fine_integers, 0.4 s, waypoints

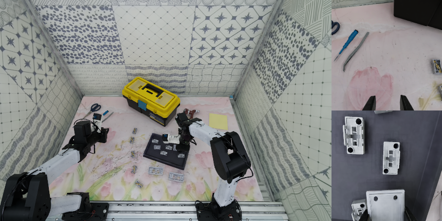R 305 -139 45, 2 21 -98, 99 -14 -1, 34. L 373 278 125, 80 -14 -59, -17 -99 0, 28. Camera -109 -63 886, 63 0 -77, 0 -100 0
30511,-13939,4516,-22599,-19560,-2299,3443,37311,27788,12519,27160,-2320,13884,2849

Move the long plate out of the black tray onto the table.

28099,-20187,5236,-22983,-20247,-1143,2846,37327,27814,12526,27168,-2310,13895,2876
